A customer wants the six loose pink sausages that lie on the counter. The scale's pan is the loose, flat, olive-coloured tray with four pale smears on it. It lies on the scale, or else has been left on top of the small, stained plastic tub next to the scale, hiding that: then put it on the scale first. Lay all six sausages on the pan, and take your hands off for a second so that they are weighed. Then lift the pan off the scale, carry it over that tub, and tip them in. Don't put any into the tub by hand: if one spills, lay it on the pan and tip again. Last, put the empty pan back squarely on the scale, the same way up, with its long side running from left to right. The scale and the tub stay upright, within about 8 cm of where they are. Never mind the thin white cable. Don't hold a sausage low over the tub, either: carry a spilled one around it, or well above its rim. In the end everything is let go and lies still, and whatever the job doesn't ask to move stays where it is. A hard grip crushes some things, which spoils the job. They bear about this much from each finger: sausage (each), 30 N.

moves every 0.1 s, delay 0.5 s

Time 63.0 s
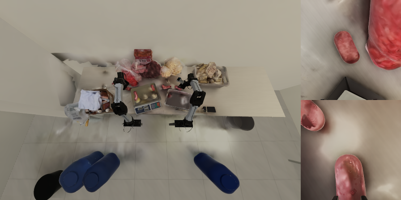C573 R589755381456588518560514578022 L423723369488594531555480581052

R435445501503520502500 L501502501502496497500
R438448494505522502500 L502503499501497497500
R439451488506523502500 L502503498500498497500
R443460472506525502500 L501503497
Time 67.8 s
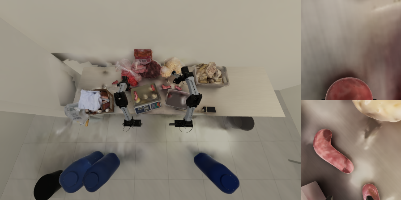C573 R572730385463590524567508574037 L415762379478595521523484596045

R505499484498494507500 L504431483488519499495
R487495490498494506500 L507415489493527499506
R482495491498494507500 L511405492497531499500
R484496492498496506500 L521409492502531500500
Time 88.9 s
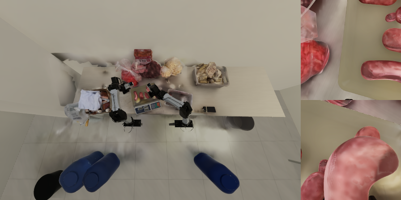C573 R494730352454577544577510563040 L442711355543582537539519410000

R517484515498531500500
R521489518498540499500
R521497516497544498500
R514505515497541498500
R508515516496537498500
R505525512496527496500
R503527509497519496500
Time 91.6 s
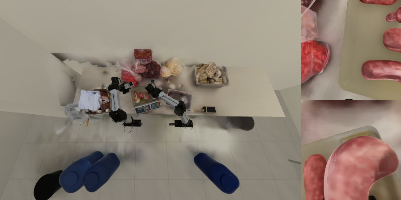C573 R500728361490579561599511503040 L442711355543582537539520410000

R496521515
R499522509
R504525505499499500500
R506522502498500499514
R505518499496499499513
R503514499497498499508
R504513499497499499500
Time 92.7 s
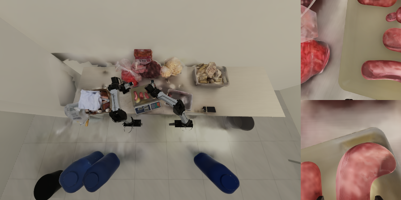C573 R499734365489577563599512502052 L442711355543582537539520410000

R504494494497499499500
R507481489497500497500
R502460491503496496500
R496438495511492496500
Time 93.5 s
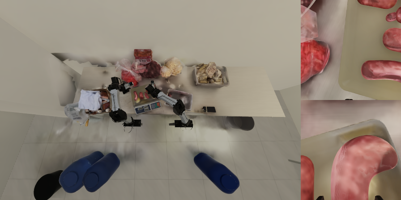C573 R500736364490579560599510503052 L442711355543582537539520410000

R493454450542471478500 L525512535491500497500
R500455450544474477500 L531518537487500496500
R512457447545477477500 L534521534487500497500
R517455446545480478500 L535522533487500498500
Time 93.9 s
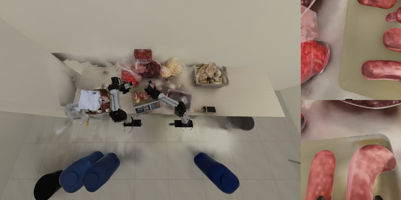C573 R496727359485572568597498523052 L442711355543582537539520410000

R513463447545484477500 L537525527488500498500
R504469450544487476500 L538527525488500499500
R496479451541490475500 L539531523489500499500
R494488450539494474500 L539532524491500500500
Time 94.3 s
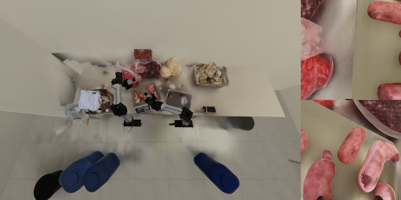C573 R495726339475554580577460551052 L449714368546583531537513408000

R497498450534496476505 L533533519494501500500
R503505449530498478505 L526532516497501500500
R507507460523500488500 L515531509
R506507471517501497500 L508530507
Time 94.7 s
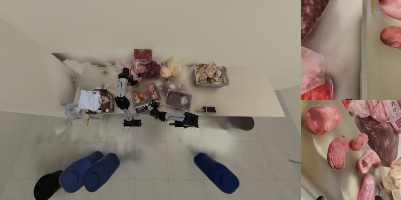C573 R498725319464530589544422544052 L462721380548585522535505406000

R505516487511503500500 L504533500497499501500
R504522494507503500500 L503532494495500501500
R502511498504503502500 L503521496497500501500
R501498498502502505500 L503517496497500500500
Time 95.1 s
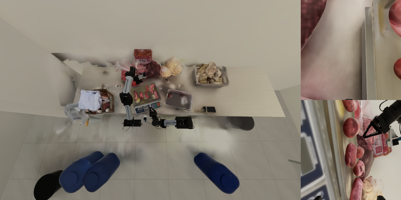C573 R496733301458512590510402518056 L473731386549586516532500405000

R500487497501502507500 L502512497
R499487497500502507500 L502510497
R500490497500502506500 L502510496
R499492497499501505500 L502510495497500500500
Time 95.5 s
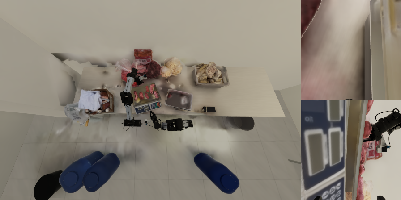C573 R497744296458505591499400505056 L474738387548586515533498406000

R498493497499501504500 L502509495497501500500
R498495498499501503500 L502506497
R498495499499501503500 L501503498
R499496500 L501502499
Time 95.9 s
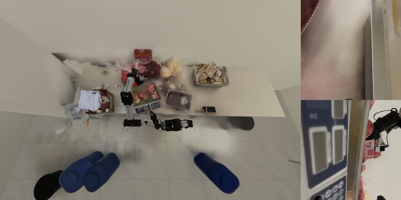C573 R497744296459503591500400504056 L474740387548586516533498406000

R499497500 L500500499
R499498500
R499497500
R500498500
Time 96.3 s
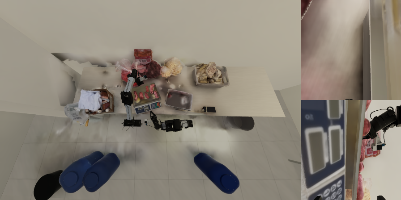C573 R497743295460502592502400504056 L474742386548587514533496406000

hold
hold
hold
hold
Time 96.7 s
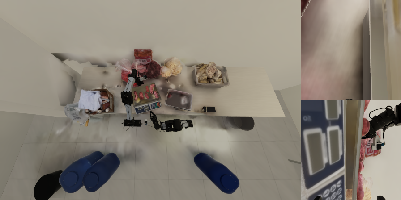C573 R497743295460502592504400504056 L474742386548587513533496406000

hold
L500498501
L500498501
L500498501
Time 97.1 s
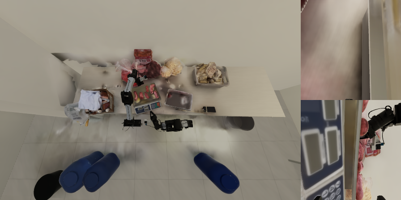C573 R497742295460502592504400504056 L474742386548587513533495406000

L500498501
L500498501
hold
hold
hold
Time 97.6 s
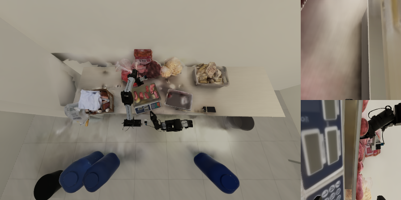C573 R497742295460502592504400504056 L474742385548587512533495406000

hold
hold
hold
L502497495499499500490
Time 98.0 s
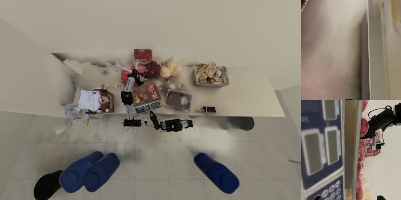C573 R497742295460502592504400504056 L475742385548587513533496406000

L504495489
L506494483498499499500
L509492477498498498500
L511485476500498498500
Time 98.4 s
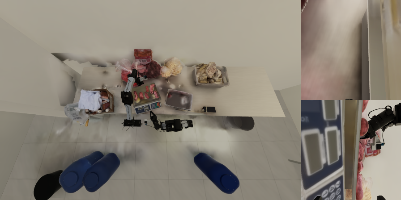C573 R497742295460502592504400504056 L475742386548587513533496406000

L512480476502498498500
L515485467
L516492460496499498500
L518498451492499498500
L519503443488499498500
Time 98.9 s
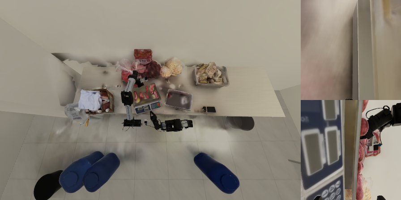C573 R497742295460502592504400504056 L475745382548587510533492406000

L521508435484499498500
L522513428481500499500
L523517421477501499500
L524520416474502499500
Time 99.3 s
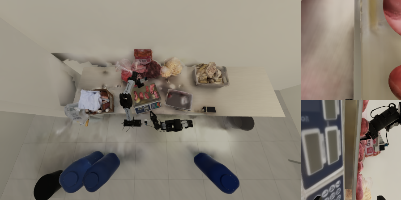C573 R497742295460502592504400504056 L476740380549585521534503406000

L518518426478502500500
L505517442484499502500
L495515466488498503500
L490514484491498505500
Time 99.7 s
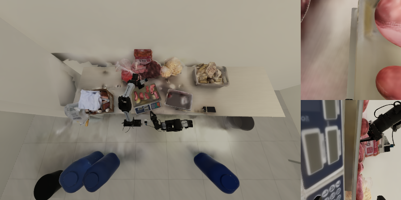C573 R497742295460502592504400504056 L479737375549583527536509407000

L487513501493499506500
L484512510495499506500
L482512517497499506500
L480511523499499507500
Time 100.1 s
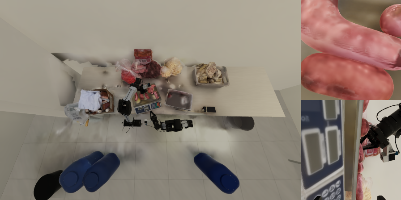C573 R497742295460502592504400504056 L486738358554583513531495405000

L480511525500498507500
L481510525501497506500
L484511514500498506500
L487511506500498506500
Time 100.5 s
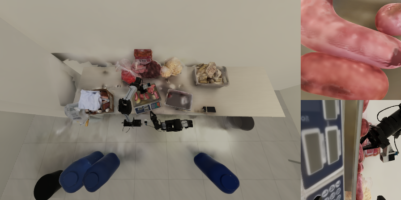C573 R497742295460502592504400504056 L486738359554584509530491405000

L489511501499498506500
L489511500499498506500
L489511500499498506500
L489511500499498506500
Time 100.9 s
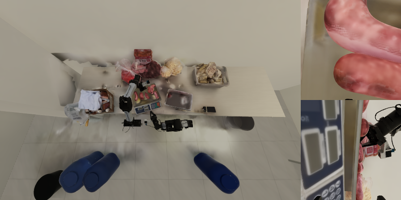C573 R497742295460502592504400504056 L484738367553584511531493405000

L490511500499498505500
L491510500498498505500
L492510500498498504500
L492510500498498504500
L492509499498499504500
L493509499498499503500
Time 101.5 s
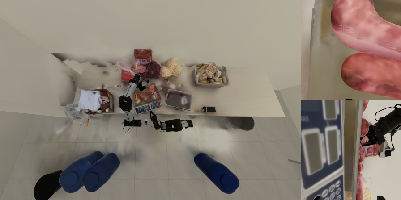C573 R497742295460502592504400504056 L483738368553584512531494405000

L493509499498499503500
L493509499498499503500
L493509499498498503500
L493509499498498503500
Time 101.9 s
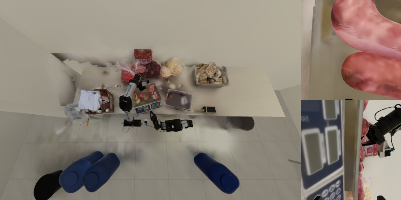C573 R497742295460502592504400504056 L483738368552584512531494405000

L493509499498498503500
L493509499498498503500
L493509499498498503500
L493509499498498503500
L492498497497499503500
L491488496495499504500
L490481503496500503500
L494475509496501500500
L498476520498502495500
L501477529501502492500
L504483534504502491500
L506488535506502490500
L512495522505503489500
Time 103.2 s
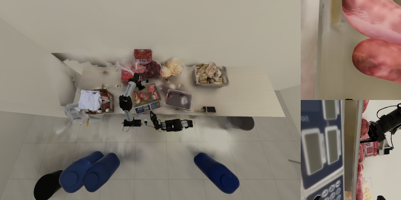C573 R497742295460502592504400504056 L478738370546588511533494406000

L516500511503503489500
L519503498500503489500
L520506494499503489500
L520500495500503489500
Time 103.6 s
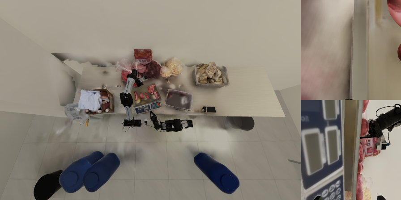C573 R497742295460502592504400504056 L473737381544589512535495407000

L520491499502503489500
L520483504504503489500
L520482503504503489500
L520482502503503489500
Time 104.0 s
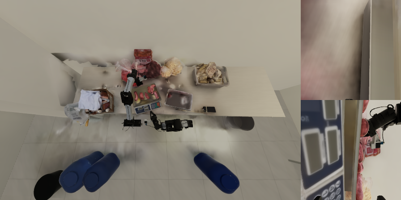C573 R497742295460502592504400504056 L472743384544589511536494407000

L520482502503503489500
L519483502503503490500
L515484502503502492500
L511486502503502493500
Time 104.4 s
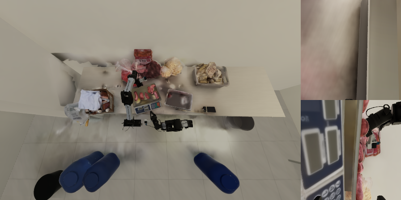C573 R497742295460502592504400504056 L471747382544590509536491407000

L508488502502501495500
L506490502502501497500
L503492501
L501496499
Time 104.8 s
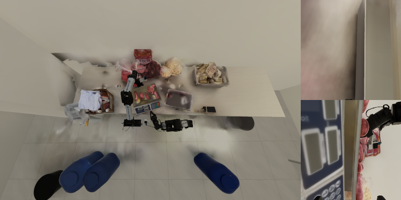C573 R497742295460502592504400504056 L473746383548587509535490407000

L500498498
L499498499
L499498499
L499498499
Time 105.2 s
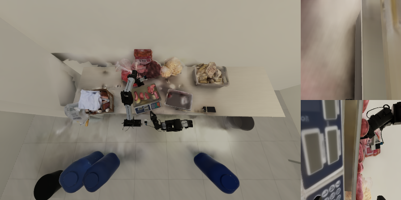C573 R497742295460502592504400504056 L476743384553584510533490406000

L499498499
L499498499
L499498499
L499498499
L499498499
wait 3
L499502500
hold
L501502495
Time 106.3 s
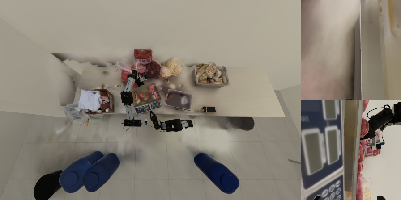C573 R497742295460502592504400504056 L476742384553584510533490406000

L503503489
L506504479495499498500
L508505475493499497500
L509508476490498495500
L510512472486498494500
L512515466482497493500
L514518459479498493500
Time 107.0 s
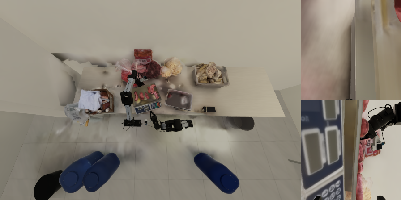C573 R497742295460502592504400504056 L476742381553585509533489406000

L516520452477498492500
L518522446475498492500
L521523438473499493500
L523524429470499493500
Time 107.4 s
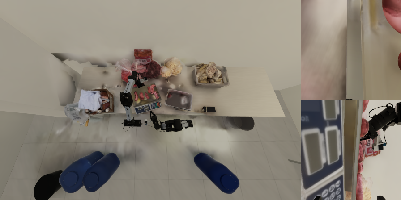C573 R497742295460502592504400504056 L477741379553584511533492406000

L525526421468500493500
L527528414466501494500
L528531406462503495500
L527537401458504496500
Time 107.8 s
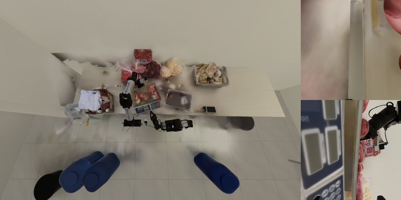C573 R497742295460502592504400504056 L477741379554582517535497406000

L523538411459505497500
L521537419460505498500
L518535429462506500500
L514533439466506501500
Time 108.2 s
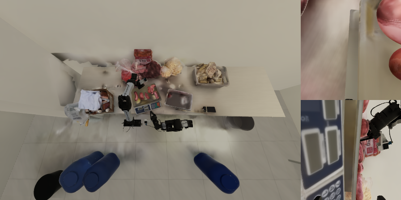C573 R497742295460502592504400504056 L478738378555579526537505407000

L512530448470506502500
L503526471480504504500
L493519498491500503500
L491516511496499503500
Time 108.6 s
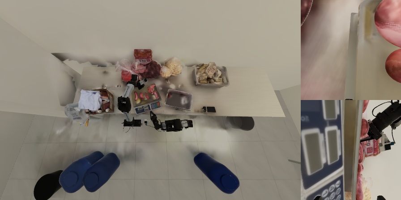C573 R497742295460502592504400504057 L478737377554578530538509408000

L491516511497499503500
L492517509497498502500
L493517505496499502500
L495517504496499501500
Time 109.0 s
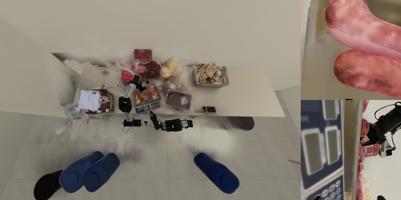C573 R497742295460502592504400504057 L483738366555583512531493405000

L495517504496499501500
L495517504496498501500
L495517503496498501500
L495516501496499502500
